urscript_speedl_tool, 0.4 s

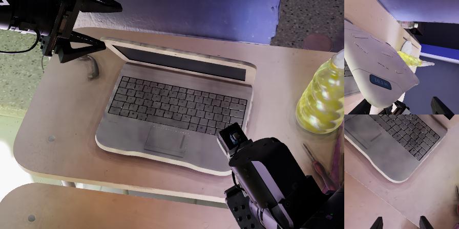R 114 629 330, -14 74 66, 87 -23 43, 45. L -107 491 535, 85 46 25, 43 -89 17, 73. Camera 706, -1 80 59, 100 1 0

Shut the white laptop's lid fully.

speedl(in_tool([0.004, -0.001, 0.011, -0.07, 0.12, -0.50]), a=5) # right
rq_move(133) # right
speedl(in_tool([0.051, -0.107, 0.052, 0.19, -0.07, 0.46]), a=5) # left
rq_move(61) # left
